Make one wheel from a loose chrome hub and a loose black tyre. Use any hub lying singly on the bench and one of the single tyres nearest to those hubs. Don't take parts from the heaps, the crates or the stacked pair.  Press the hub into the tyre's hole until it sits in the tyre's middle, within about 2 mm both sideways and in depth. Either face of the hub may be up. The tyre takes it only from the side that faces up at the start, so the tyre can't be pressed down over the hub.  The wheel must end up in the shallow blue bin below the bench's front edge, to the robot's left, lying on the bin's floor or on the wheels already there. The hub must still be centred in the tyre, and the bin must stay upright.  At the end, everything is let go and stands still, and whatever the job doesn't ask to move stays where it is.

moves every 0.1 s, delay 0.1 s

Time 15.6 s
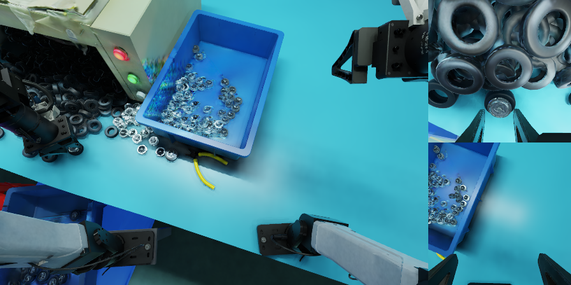C569 R563566312496588548600501507092 L402636297501600498589500546034

L500498501
hold
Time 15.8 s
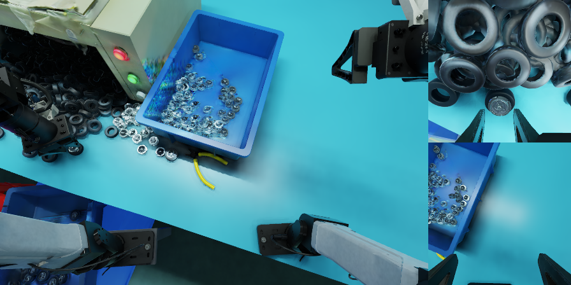C569 R563566312496588548600501507092 L402635297501600498589500546034

hold
hold
L500500500500500500465
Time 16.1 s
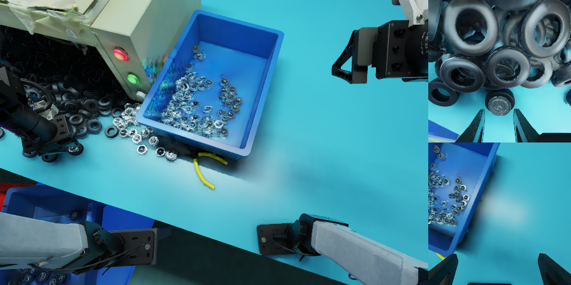C569 R563566312496588548600501507092 L402635297501600499589500546034

L501500500500500500465
L501502500500500500489
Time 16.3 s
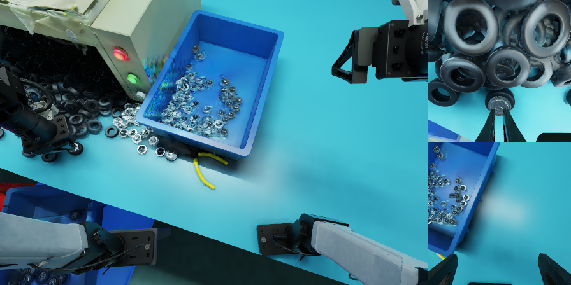C569 R563566312496588548600501507092 L402635297501600499589500546000

L501505500
L500507499
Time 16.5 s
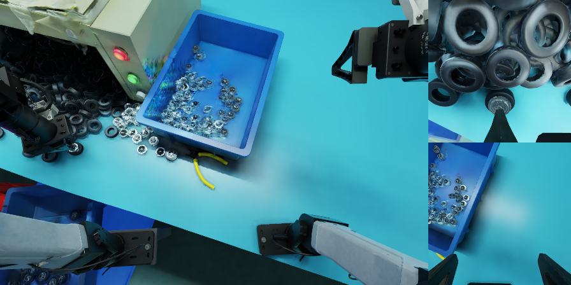C569 R563566312496588548600501507092 L402635297501600499589500546000

L501510498
L503514495498499499500
L506518491496499497500
